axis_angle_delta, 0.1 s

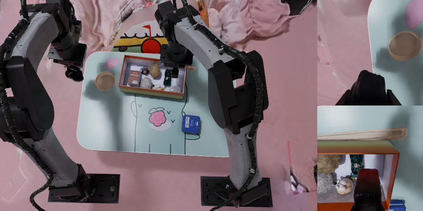R 402 -46 113, -1 -3 -100, -10 -99 3, 17. L 391 295 145, 1 14 -99, -10 -99 -14, 44. Camera 57 3 819, 28 1 -96, 2 -100 0

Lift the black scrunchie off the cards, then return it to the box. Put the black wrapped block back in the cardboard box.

right position: 0.2 -0.6 0.5; rotation: -0.66 -0.41 -0.63 1.3; gripper: 1.0
left position: 0.0 -0.3 0.1; rotation: -0.74 0.10 -0.66 0.8; gripper: 3.8
